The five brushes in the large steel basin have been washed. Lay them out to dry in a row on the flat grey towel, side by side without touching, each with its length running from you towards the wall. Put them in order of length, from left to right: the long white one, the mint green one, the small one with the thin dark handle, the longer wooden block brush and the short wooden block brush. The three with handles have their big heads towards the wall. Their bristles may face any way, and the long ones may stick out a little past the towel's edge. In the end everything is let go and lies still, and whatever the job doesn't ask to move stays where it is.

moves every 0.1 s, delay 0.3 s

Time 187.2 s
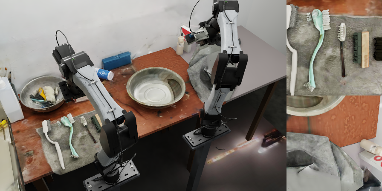C544 R562675510474588541463452580021 L437683435481591537589500546051

hold
hold
hold
hold
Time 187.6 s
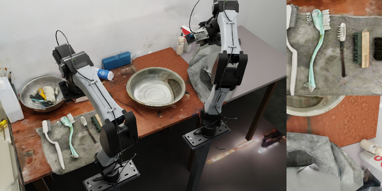C544 R562675510474588541463452580021 L437683435481591537589500546051

hold
hold
hold
hold
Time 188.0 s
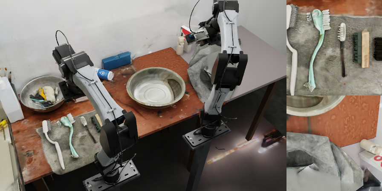C544 R562675510474588541463452580021 L437683435481591537589500546051

done
